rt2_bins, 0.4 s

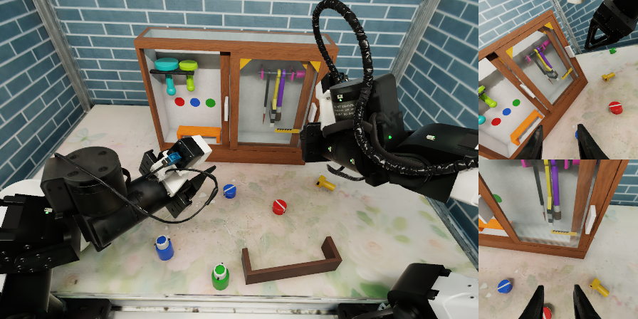R 286 -165 222, 87 15 -48, 16 -99 -3, 29. L 195 46 225, 77 -64 -10, -60 -64 -49, 37. Camera -118 -12 522, 74 -2 -68, 1 -100 3

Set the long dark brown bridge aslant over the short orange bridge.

0 119 97 128 128 128 129 173 113 101 110 134 153 110 155
